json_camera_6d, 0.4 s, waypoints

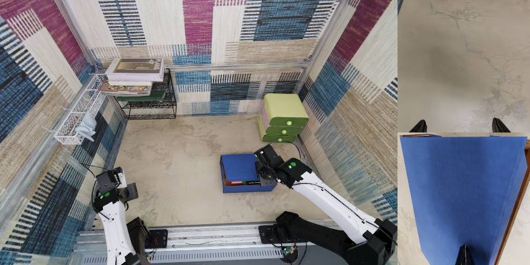R 276 182 770, 1 22 97, 10 97 -22, 0. L -330 279 787, -13 23 97, 94 -27 19, 61. Camera 883, -3 -63 -78
{"right": {"position": [0.276, 0.182, 0.770], "rotation": [0.995, -0.100, 0.017, 0.102, 0.969, -0.223], "gripper": 0.000}, "left": {"position": [-0.330, 0.279, 0.787], "rotation": [-0.306, -0.935, 0.181, 0.944, -0.272, 0.188], "gripper": 0.061}}

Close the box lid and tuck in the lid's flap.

{"right": {"position": [0.276, 0.194, 0.771], "rotation": [0.991, -0.128, 0.021, 0.130, 0.956, -0.263], "gripper": 0.000}, "left": {"position": [-0.330, 0.279, 0.787], "rotation": [-0.306, -0.935, 0.181, 0.944, -0.273, 0.188], "gripper": 0.060}}
